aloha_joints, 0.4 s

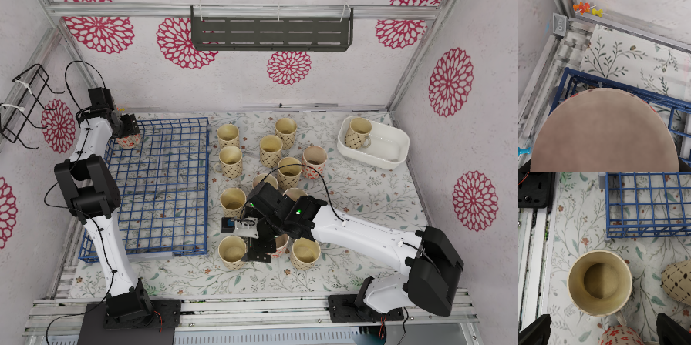R joints 55 85 62 -37 -20 -31, 155 25 145, -2 58 -81, 100 3 0, 92. L joints 14 138 121 -39 -2 -5, 583 454 90, 53 17 -83, 33 -95 2, 81. Camera -104 0 913, 52 -2 -85, -3 -100 1
[0.250, 2.413, 2.103, -0.681, -0.040, -0.088, 0.89, 0.968, 1.487, 1.077, -0.646, -0.356, -0.537, 1.00]

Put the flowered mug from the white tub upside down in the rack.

[0.253, 2.412, 2.084, -0.652, -0.033, -0.086, 0.50, 1.028, 1.641, 0.987, -0.398, -0.316, -0.465, 1.00]
